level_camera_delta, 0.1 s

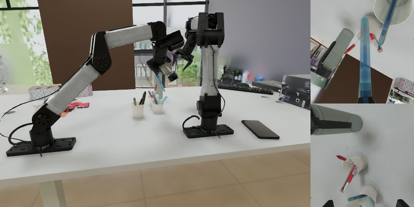R 140 97 1019, -39 88 27, 86 46 -24, 68. L 10 113 855, -9 69 72, -77 41 -49, 7. Camera 329, 0 31 95, 100 0 0

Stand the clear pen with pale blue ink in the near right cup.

R500500500500500500501 L497488501511511520493
